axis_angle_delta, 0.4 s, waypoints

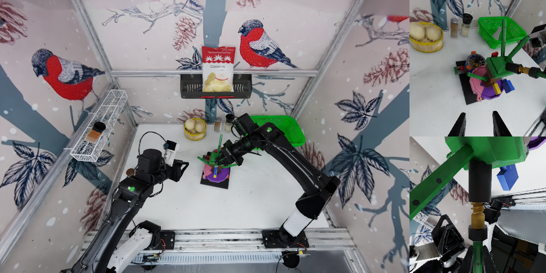R 235 10 308, -13 73 -68, -64 -58 -51, 10. L 238 157 291, 64 -58 -51, -50 -81 30, 29. Camera -127 74 901, 65 -1 -76, -1 -100 1

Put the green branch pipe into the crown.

right position: 0.3 -0.1 -0.6; rotation: -0.84 0.54 0.00 0.7; gripper: 0.0
left position: 0.0 0.0 0.0; rotation: -0.44 0.82 -0.36 0.1; gripper: 2.8
